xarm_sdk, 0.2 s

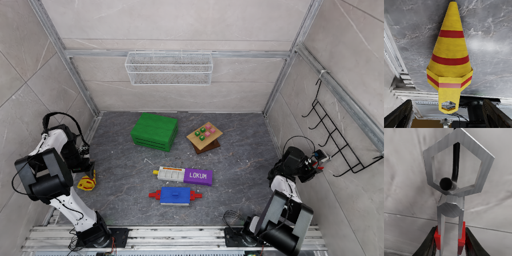R 223 -595 200, 15 -97 -19, -99 -15 0, 31. L 225 445 97, -34 -4 -94, 12 -99 -1, 87. Camera -138 -54 877, 65 -1 -76, -1 -100 1
right.set_servo_cartesian([223.3, -595.1, 199.6, 179.7, -79.3, -80.9])
right.set_gripper_position(289)
left.set_servo_cartesian([225.4, 444.6, 97.3, -179.7, 20.1, 7.0])
left.set_gripper_position(808)

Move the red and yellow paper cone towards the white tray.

right.set_servo_cartesian([223.8, -589.1, 199.5, 179.7, -79.3, -79.6])
right.set_gripper_position(256)
left.set_servo_cartesian([226.2, 443.2, 85.2, -180.0, 19.6, 5.9])
left.set_gripper_position(813)
